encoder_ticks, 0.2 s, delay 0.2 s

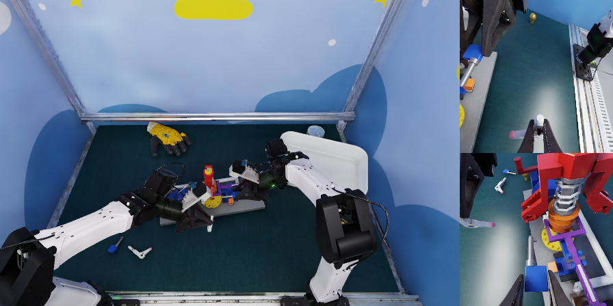R joints 15 101 73 -48 -50 -64, 319 -91 137, -4 78 -62, 99 -4 -11, 23. L joints -35 83 50 -15 47 18, 216 5 150, -5 -85 -52, -94 -13 31, 10. Camera -125 -58 883, 64 -1 -77, -1 -100 0
2214,3201,2883,1499,1474,1315,23,1653,2992,2612,1876,2587,2253,10

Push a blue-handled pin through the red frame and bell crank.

2224,3221,2912,1490,1447,1312,0,1699,2986,2580,2031,2658,2309,0
